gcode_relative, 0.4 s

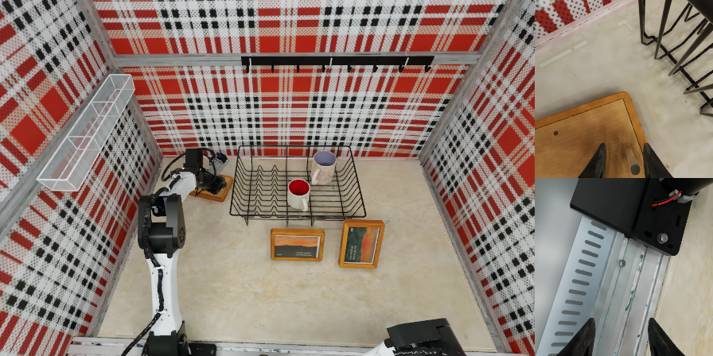R -33 118 49, 25 50 -83, 86 28 42, 47. L 583 272 46, 53 -35 -77, -56 -83 0, 34. Camera -91 42 887, 64 4 -77, 4 -100 -2

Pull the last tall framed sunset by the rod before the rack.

T1 G91 G1 X-5.9 Y-4.3 Z-4.9 A-0.6 B-0.1 C0.5 S47.6
T2 G91 G1 X1.2 Y-0.7 Z-2.4 A0.0 B0.0 C0.0 S35.5
